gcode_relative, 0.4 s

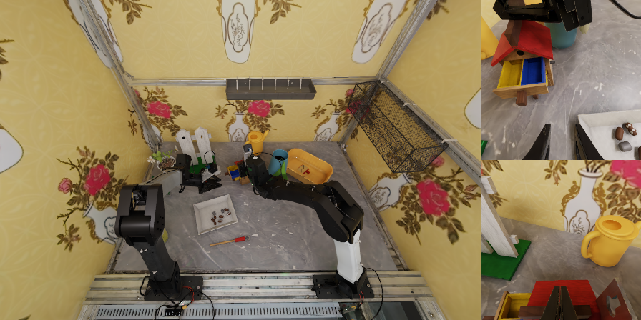R 487 42 154, 89 31 -32, 32 -95 0, 0. L 391 162 103, 20 -83 -52, -98 -21 -4, 22. Camera -59 61 802, 64 0 -77, -1 -100 -1

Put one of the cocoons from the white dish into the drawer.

T2 G91 G1 X-51.0 Y-6.6 Z-4.7 A6.9 B1.0 C-6.5 S21.6
